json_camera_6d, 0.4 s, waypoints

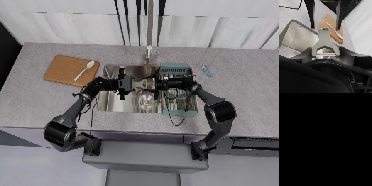R 36 -49 934, -93 -6 37, 1 -99 -14, 54. L -42 -48 916, 67 -7 74, -2 -100 -8, 55. Camera 1177, -1 -48 -87
{"right": {"position": [0.036, -0.049, 0.934], "rotation": [-0.373, 0.121, -0.920, 0.013, -0.991, -0.136], "gripper": 0.054}, "left": {"position": [-0.042, -0.048, 0.916], "rotation": [-0.743, -0.035, 0.668, -0.021, -0.997, -0.075], "gripper": 0.055}}

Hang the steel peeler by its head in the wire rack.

{"right": {"position": [0.054, -0.063, 0.950], "rotation": [-0.402, 0.448, -0.799, -0.228, -0.894, -0.386], "gripper": 0.013}, "left": {"position": [-0.075, -0.047, 0.902], "rotation": [-0.780, -0.077, 0.621, 0.048, -0.997, -0.063], "gripper": 0.056}}
